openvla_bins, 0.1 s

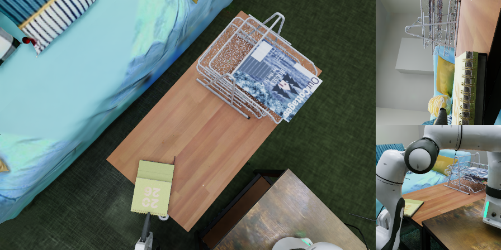R -161 371 1112, 14 -98 12, 3 13 99, 57. Camera 1168, -1 -16 -99

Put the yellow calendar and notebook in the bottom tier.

128 126 128 128 128 129 141
